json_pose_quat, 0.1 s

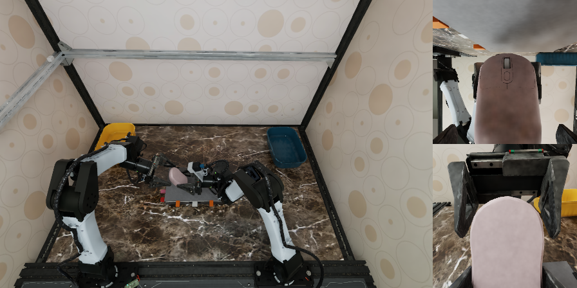R 328 75 105, 7 100 -2, 100 -7 -2, 60. L 331 113 137, -9 -91 -41, 100 -10 -1, 85. Camera -129 -50 875, 65 -2 -76, -1 -100 2
{"right": {"position": [0.328, 0.075, 0.105], "rotation": [0.483, -0.528, -0.481, -0.507], "gripper": 0.060}, "left": {"position": [0.331, 0.113, 0.137], "rotation": [0.360, 0.620, 0.568, -0.405], "gripper": 0.085}}

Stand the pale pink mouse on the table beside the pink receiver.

{"right": {"position": [0.328, 0.075, 0.104], "rotation": [0.483, -0.529, -0.481, -0.506], "gripper": 0.049}, "left": {"position": [0.332, 0.105, 0.132], "rotation": [0.367, 0.621, 0.565, -0.401], "gripper": 0.086}}
